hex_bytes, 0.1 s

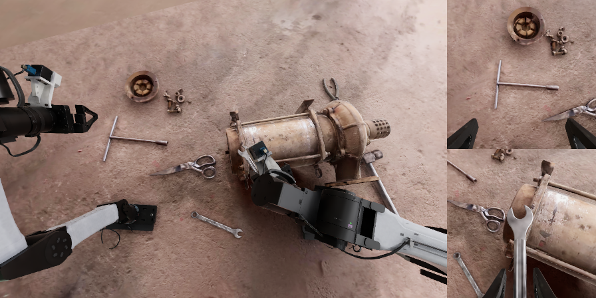R 80 511 69, -34 80 50, 86 5 51, 31. L -414 461 214, 2 88 48, 100 0 -5, 95. Camera 774, -2 97 25, 100 2 0

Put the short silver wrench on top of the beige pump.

86A8798567A77CD867FFF800800800800800800000
